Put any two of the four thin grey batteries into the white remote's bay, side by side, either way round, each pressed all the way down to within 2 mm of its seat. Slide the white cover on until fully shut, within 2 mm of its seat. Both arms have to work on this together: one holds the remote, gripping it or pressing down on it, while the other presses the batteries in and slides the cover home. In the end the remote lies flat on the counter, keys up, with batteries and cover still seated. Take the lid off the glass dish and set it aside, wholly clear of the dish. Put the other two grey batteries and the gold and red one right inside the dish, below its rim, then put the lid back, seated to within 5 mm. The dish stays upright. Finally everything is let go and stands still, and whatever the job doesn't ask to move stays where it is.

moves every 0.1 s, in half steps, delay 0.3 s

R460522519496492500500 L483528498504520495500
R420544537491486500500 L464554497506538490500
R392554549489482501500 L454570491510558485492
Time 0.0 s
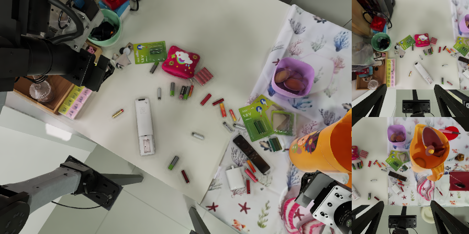C575 R573615246522589540587500451092 L455612313525587543586501450092

R391548547490486499500 L466564487517572482492
R396546547492490498494 L475558486523582479492
R399550548494492497494 L478556489527586479495
R400554550492492498494 L478556494529586478493
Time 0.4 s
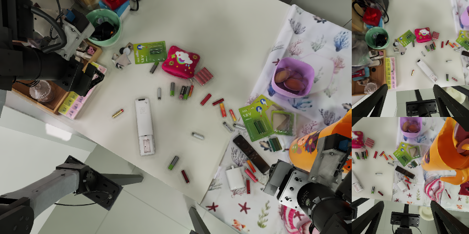C575 R556625254513593535594500466092 L444626312535586537579494439085

R398560551488492499500 L475564495528584476495
R397562553487492498500 L470562498532582476494
R395560554488492499500 L464562501537580476500
R393560555490490499495 L478536505536560483500
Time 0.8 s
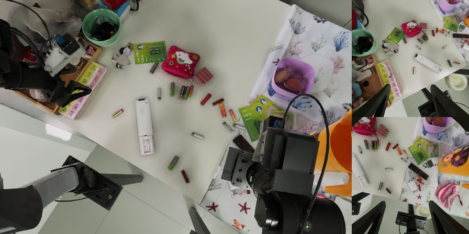C575 R539633261509594531597498476085 L438636310554581525556488418078

R393558558491488500495 L493512508534540491500
R390554562493486499495 L504492507527522495500
R387546568496486500500 L505488504518510495500
R382538573499484503500 L503490505511504494500
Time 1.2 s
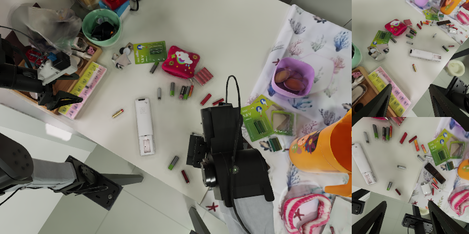C575 R520645268506597522599496487081 L432647309568572511526489404073

R381538574498484505500 L503490505509502495500
R377540571497484506500 L502492504505500497500
R372542571498482508500 L501494502
R370544566496480509493 L501496502
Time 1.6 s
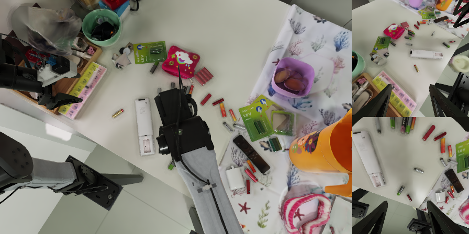C575 R503657276506599513600494498077 L433647310570571511519497402073

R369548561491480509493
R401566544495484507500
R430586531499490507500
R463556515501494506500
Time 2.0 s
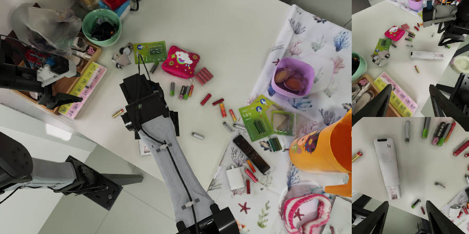C575 R484667287504600509600496508073 L433646310571569512519498402073

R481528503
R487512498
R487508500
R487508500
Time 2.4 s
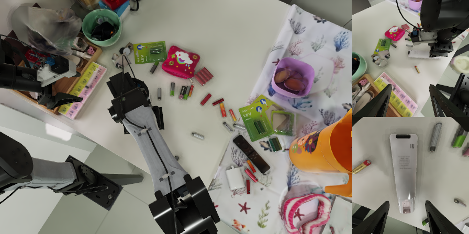C575 R475678292502600507599498513071 L433646310571569512519498402073

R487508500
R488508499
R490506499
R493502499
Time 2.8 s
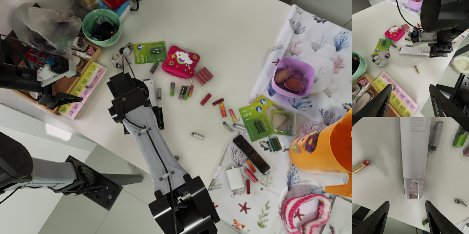C575 R474679292501600507599498513071 L433646310571569512519498402073

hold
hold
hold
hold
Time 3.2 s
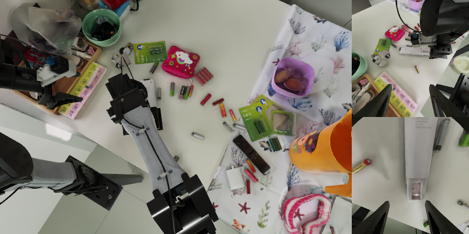C575 R473680291501600506599498514071 L433646310571569513519498402073

R507496542
R514492581
R516496605503500501495
R525498614504502503495
R522496579
R515498544506502503500
